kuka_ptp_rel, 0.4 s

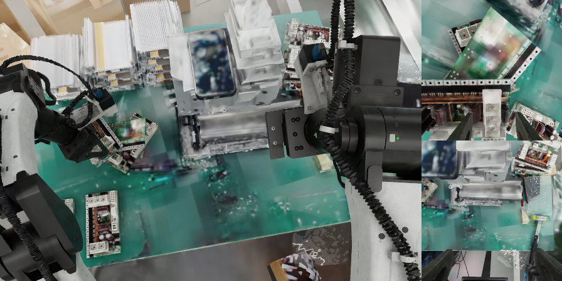R joints -12 76 98 -83 -7 -11, 275 -196 318, 50 1 -87, 1 -100 -1, 94. L joints 14 122 106 -79 25 75, 399 182 109, 2 -42 -91, -87 -46 19, 48. Camera 62 -15 802, 40 -7 -91, -16 -99 0

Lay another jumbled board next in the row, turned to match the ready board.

R: GRIP(94.0)
L: PTP_REL {A1 -0.07, A2 0.07, A3 -0.22, A4 0.34, A5 -0.02, A6 -0.16}
L: GRIP(47.4)
